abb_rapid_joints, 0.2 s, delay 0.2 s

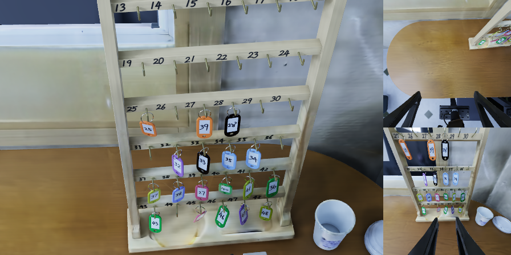R joints 40 71 23 43 35 2, 334 -76 218, 99 8 -7, 8 -100 1, 32. L joints 14 77 99 -84 6 12, 272 278 321, 48 1 -88, 1 -100 -1, 93. Camera -4 4 949, 62 -1 -78, 0 -100 1
T_ROB_R: MoveAbsJ [40.0,71.4,23.1,43.1,35.3,2.5], vmax, fine, tool0;
T_ROB_R: g_MoveTo 31.7;
T_ROB_L: MoveAbsJ [13.8,76.6,98.6,-84.0,5.9,12.0], vmax, fine, tool0;
T_ROB_L: g_MoveTo 93.2;

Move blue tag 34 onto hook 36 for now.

T_ROB_R: MoveAbsJ [25.7,77.6,27.9,49.9,14.1,-0.7], vmax, fine, tool0;
T_ROB_R: g_MoveTo 30.4;
